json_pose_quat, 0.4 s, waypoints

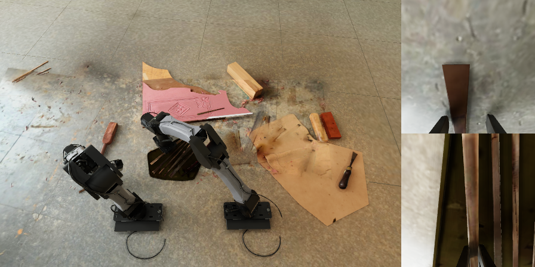R 289 128 26, 1 -1 -100, -75 -66 0, 10. L 140 408 16, -3 -3 -100, -88 -48 3, 39. Camera -188 -6 980, 51 -3 -86, -2 -100 2
{"right": {"position": [0.289, 0.128, 0.026], "rotation": [0.001, 0.912, -0.411, 0.005], "gripper": 0.010}, "left": {"position": [0.140, 0.408, 0.016], "rotation": [0.018, 0.860, -0.509, -0.004], "gripper": 0.039}}

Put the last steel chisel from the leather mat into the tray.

{"right": {"position": [0.287, 0.128, 0.018], "rotation": [0.004, 0.910, -0.415, 0.003], "gripper": 0.000}, "left": {"position": [0.144, 0.413, 0.011], "rotation": [0.003, 0.862, -0.507, -0.001]}}
